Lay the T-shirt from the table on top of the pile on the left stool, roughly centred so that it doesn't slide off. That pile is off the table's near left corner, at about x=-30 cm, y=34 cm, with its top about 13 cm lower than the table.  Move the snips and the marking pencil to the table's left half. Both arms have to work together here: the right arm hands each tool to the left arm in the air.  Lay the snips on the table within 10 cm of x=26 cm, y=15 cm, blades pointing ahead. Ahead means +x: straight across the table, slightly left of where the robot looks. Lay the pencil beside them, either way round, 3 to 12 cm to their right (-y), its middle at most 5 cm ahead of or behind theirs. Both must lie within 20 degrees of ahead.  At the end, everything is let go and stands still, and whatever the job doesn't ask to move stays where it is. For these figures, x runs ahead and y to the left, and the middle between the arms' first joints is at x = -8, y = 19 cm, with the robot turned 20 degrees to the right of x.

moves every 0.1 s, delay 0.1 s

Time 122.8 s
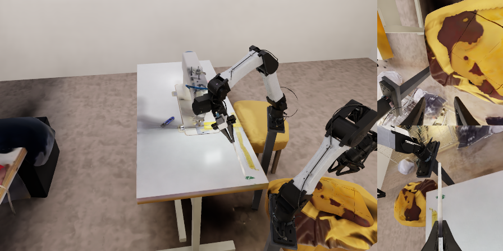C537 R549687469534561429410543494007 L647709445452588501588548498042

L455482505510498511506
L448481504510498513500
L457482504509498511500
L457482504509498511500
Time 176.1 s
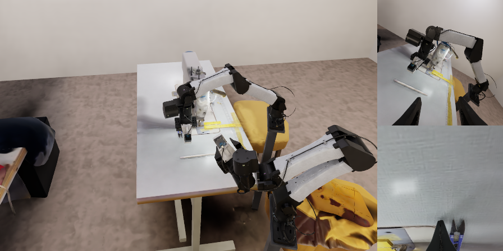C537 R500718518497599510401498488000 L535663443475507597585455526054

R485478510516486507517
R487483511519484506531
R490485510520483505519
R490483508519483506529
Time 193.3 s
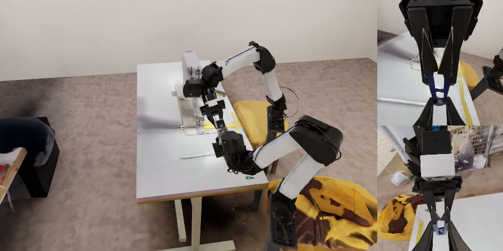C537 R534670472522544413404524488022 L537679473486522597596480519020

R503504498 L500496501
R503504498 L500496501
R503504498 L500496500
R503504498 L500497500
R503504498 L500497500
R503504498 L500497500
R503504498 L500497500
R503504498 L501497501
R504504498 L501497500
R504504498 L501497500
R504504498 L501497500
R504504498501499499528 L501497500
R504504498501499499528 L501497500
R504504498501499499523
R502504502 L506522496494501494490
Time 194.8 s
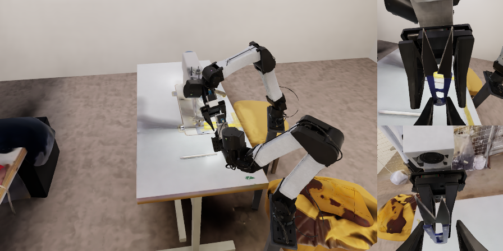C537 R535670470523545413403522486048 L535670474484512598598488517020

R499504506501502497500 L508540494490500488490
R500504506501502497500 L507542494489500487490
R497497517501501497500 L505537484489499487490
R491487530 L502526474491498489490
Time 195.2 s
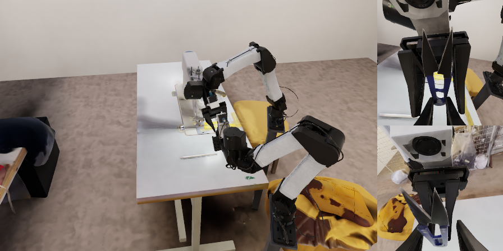C537 R536672470524545414404523486048 L537672474485514598598487517020

R491485527 L502515477493498492490
R497482530 L499513479492497490490
R507482531 L497518482490496486490
R508485522 L490523481486493481490
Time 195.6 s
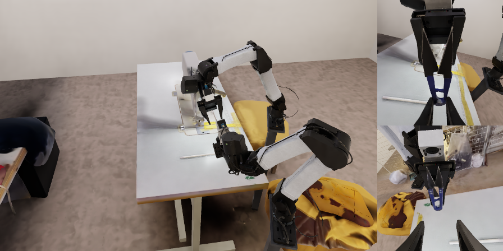C537 R532669479521546414403523488048 L536676468484521596596481520020

R506488513 L486521484484491479490
R505493505 L484519489483490479490
R504495501 L483522491481488479490
R502494500 L484527491480486477490
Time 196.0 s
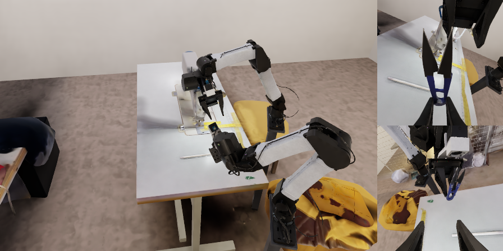C537 R533667484522546414404524488048 L532679465482535592590468530020

R501494499 L485530492478486476490
R501494499 L488529493478485475490
R501496499 L490528495478486476490
R501497499 L492527494478485476490
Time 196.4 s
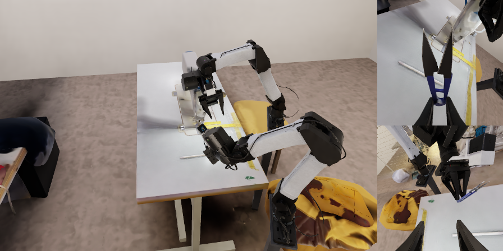C537 R533666484523546414404524487048 L525685466480554582579460546020

R500497499 L493527492478484476490
R500498499 L495525491478484476490
L496524490478484476490
L498524489478484477490
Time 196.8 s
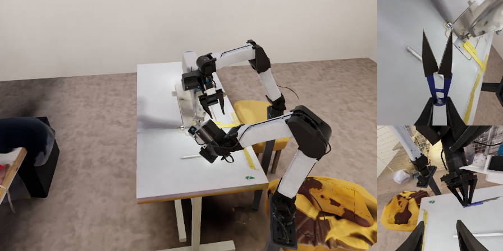C537 R533665484523545414404524487048 L521690467483571569565455562020

L501524488478484477490
L504524487477483477490
L505523487477483477490
L506521486477483477490
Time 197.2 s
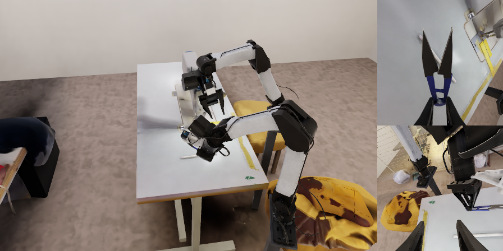C537 R533665484523545414404524487048 L518696468490584554548457577020

L508521485477483477490
L511520484476483477490
L513520484476483478490
L516518483475482478490
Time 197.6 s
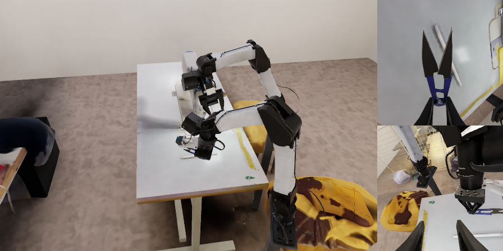C537 R533665484523545414404524487048 L516702469499592538529464588020

L518517483475482478490
L519515483474482478490
L521514484474482478490
L524511486474483479490
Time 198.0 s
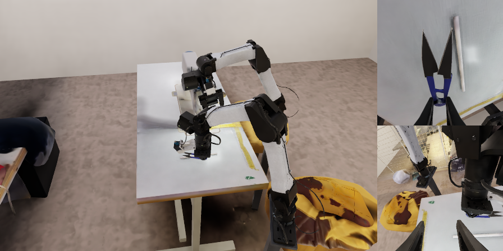C537 R533665484523545414404524487048 L516707471510597523511476596020

L527508488475483480490
L526514487478487483490
L523522484481490486490
L519525481484493489490
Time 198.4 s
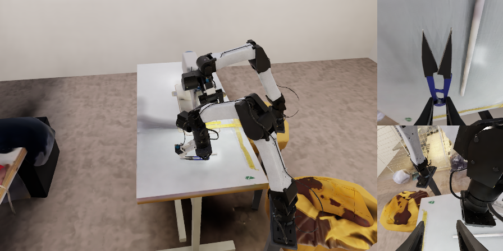C537 R533665484523545414404524487048 L519712474521597512497488599020

L515524480487495492490
L513516482490497494490
L512511483491498495490
L511508484491498495490
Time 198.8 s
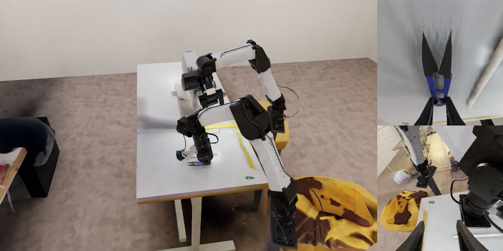C537 R533665484523545414404524487048 L520718473524597509493493600020

L512507483491498495490
L513507482490498494523
L513506482490499494523
L513505482490499494520
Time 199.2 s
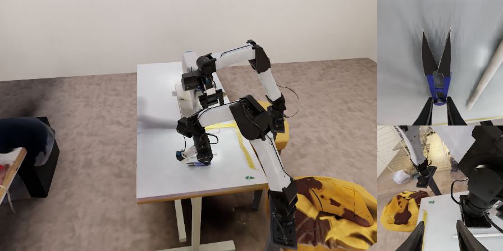C537 R533665484523545414404524487048 L520718473523597509493492599031

L513505482490499494500
L513504483491499494500
L512502486493499494500
L510501489494499495500
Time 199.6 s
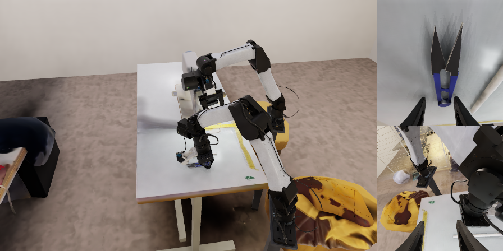C537 R533665484523545414404524487048 L520720471525597506492496600042

L508499492496500496500
L505498495498500498500
L502487499
L499479501
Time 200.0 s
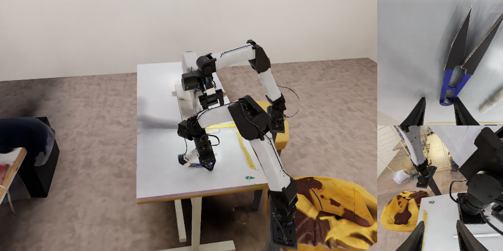C537 R533665484523545414404524487048 L523720468528596501491501600042

L498477503
L496473504
L496472503503500502500
L497471502503500503500
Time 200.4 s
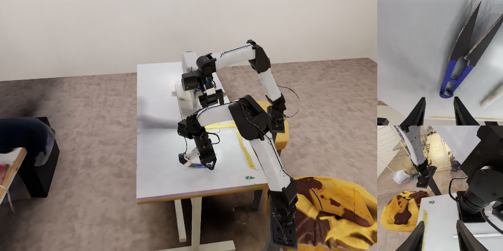C537 R533665484523545414404524487048 L524718467531595499491504600042

L496471503504500503500
L495470504504500504500
L494471504505500504500
L494471504505500505500
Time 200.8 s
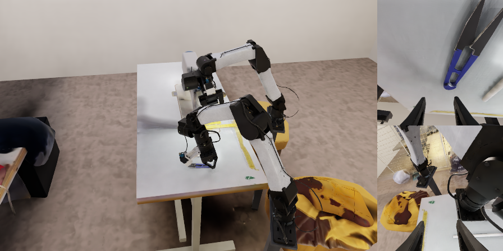C537 R533665484523545414404524487048 L525715466533595497492506599042

L495471503505500505500
L494473504505500505500
L493476505505500505500
L493480506505500505500
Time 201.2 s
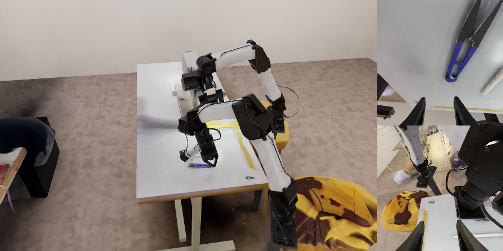C537 R533665484523545414404524487048 L525712466533595497492506599042

L493481506505500505500
L493482506506500505500
L493482506506500505500
L493483506505500504500
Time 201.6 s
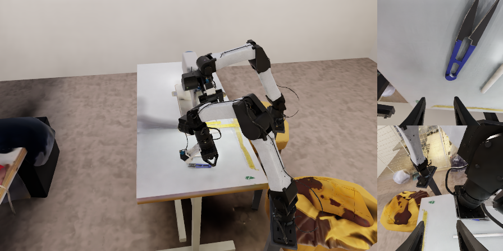C537 R533665484523545414404524487048 L525710466532595497492506599042

L494489505504500503500
L497496503
L501502500
L501503499
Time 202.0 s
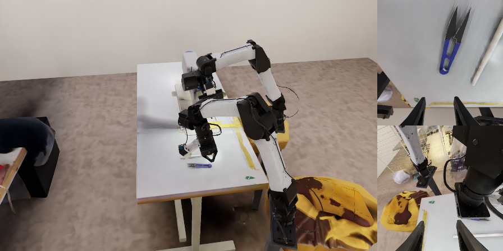C537 R533665484523545414404524487048 L523706468528596501491502600042

L501503499
L501503499
L501503499
L501503499
L501503499
L501502500
hold
L501489495
L503479490
L505472486
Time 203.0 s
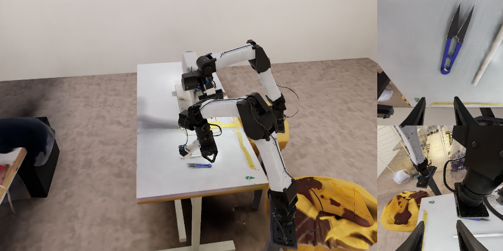C537 R533665484523545414404524487048 L524706467528596500492502600042

L505471485
L506476484
L506483485
L506487485
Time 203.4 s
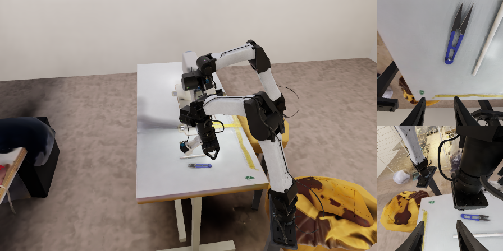C537 R533665484523545414404524487048 L525699464527596502492500600042

L506489486
L506490487
L505490488
L505490488
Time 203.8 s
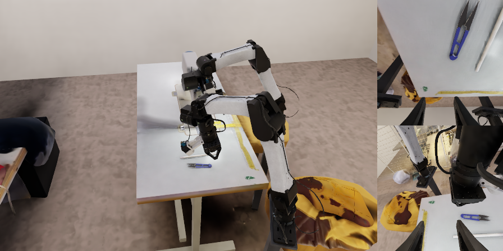C537 R533665484523545414404524487048 L526696462527596502492500600042

L505490487
L504492489
L503494491
L502496494
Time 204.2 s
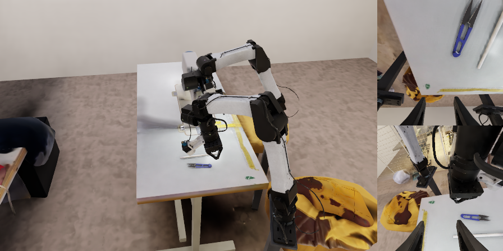C537 R533665484523545414404524487048 L527694460527596502492500600042

L502497494
L501497495
L501498497
hold
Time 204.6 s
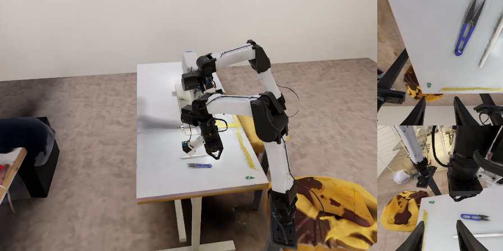C537 R533665484523545414404524487048 L527694459528596501492501600042

hold
hold
hold
hold
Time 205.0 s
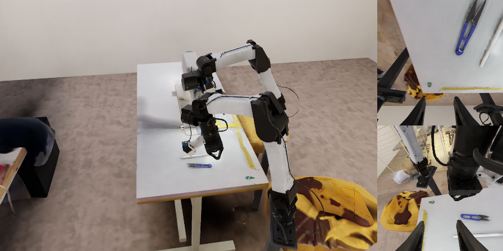C537 R533665484523545414404524487048 L527693458529596501491501600042

hold
hold
hold
hold
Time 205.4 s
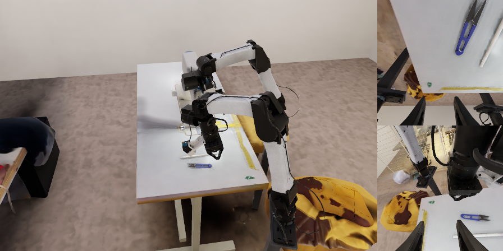C537 R533665484523545414404524487048 L527693458529596501491501600042

hold
hold
hold
hold
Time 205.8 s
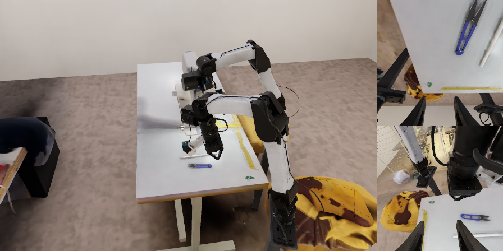C537 R533665484523545414404524487048 L527693458529596501491501600042

done
